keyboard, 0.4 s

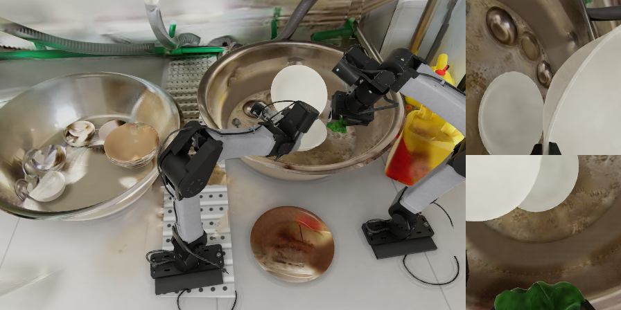R 292 659 706, -17 91 37, 98 20 -5, 53. L 163 722 779, 10 41 90, 47 -82 32, 6. Camera 944, 0 75 66, 100 0 0

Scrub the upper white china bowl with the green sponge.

R> a27 r12 w46 i3 e7 j2 x3 L> x6
